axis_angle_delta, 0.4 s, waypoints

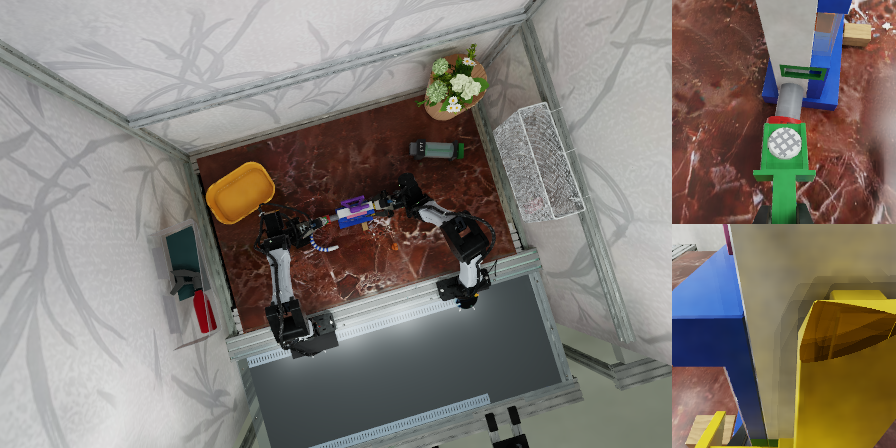R 369 -29 52, 0 97 -25, 100 0 0, 41. L 363 184 95, 14 -67 -73, -99 -15 -5, 12. Camera 285 116 1378, 5 -1 -100, -27 -96 0

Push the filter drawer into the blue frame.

right position: 0.1 0.0 0.0; rotation: 0.42 -0.57 0.70 0.9; gripper: 3.0
left position: -0.5 -1.9 -0.4; rotation: -0.66 0.65 -0.38 2.7; gripper: 0.6
